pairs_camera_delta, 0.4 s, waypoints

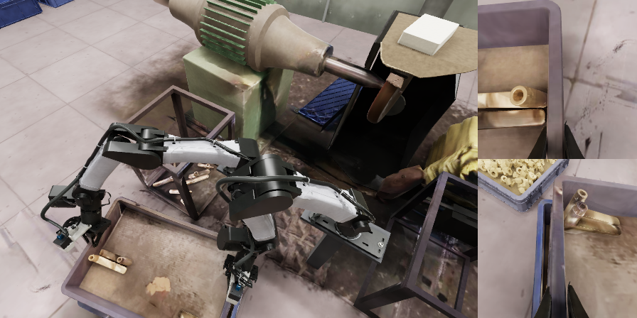R -21 394 749, -35 92 19, -93 -37 5, 14. L -483 278 832, -17 92 35, -93 -27 26, 14. Camera 1031, 0 -60 -80

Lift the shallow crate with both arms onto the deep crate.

R: position x=-18 y=+1 z=-14 rotation rx=-5.0 ry=-5.5 rz=+1.5 grip=-14 | L: position x=-16 y=+2 z=-18 rotation rx=-2.7 ry=-4.3 rz=+0.8 grip=-14
